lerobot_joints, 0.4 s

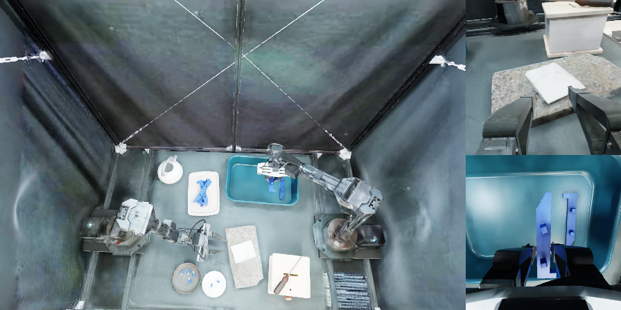R joints -40 7 14 1 69 56, 228 -174 117, 0 -1 -100, -8 -100 1, 19. L joints -7 24 57 -1 -70 1, -59 32 70, -13 -98 -18, -99 13 -1, 34. Camera -219 19 1258, 45 -1 -89, 2 -100 2
{"right_j1.pos": -39.6, "right_j2.pos": 6.5, "right_j3.pos": 13.7, "right_j4.pos": 0.6, "right_j5.pos": 69.4, "right_j6.pos": 56.4, "right_grip.pos": 32, "left_j1.pos": -7.3, "left_j2.pos": 23.5, "left_j3.pos": 56.5, "left_j4.pos": -0.6, "left_j5.pos": -70.3, "left_j6.pos": 0.9, "left_grip.pos": 55}

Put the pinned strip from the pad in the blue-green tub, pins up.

{"right_j1.pos": -42.7, "right_j2.pos": 6.4, "right_j3.pos": 15.0, "right_j4.pos": 1.0, "right_j5.pos": 68.8, "right_j6.pos": 52.6, "right_grip.pos": 0, "left_j1.pos": -7.3, "left_j2.pos": 23.5, "left_j3.pos": 56.5, "left_j4.pos": -0.6, "left_j5.pos": -70.3, "left_j6.pos": 0.9, "left_grip.pos": 56}
